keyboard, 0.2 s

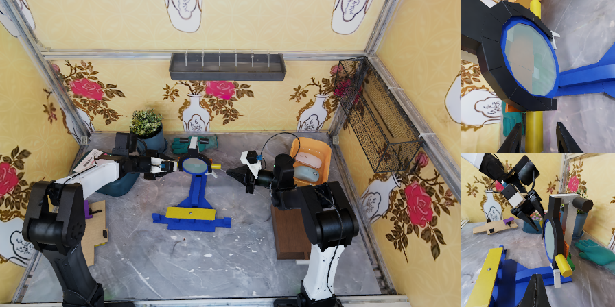R 9 722 525, -97 5 23, 23 0 97, 0. L -204 759 583, 73 56 40, -6 63 -78, 36. Camera 902, 1 76 65, 100 -1 0

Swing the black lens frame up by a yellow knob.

L> a1 x6
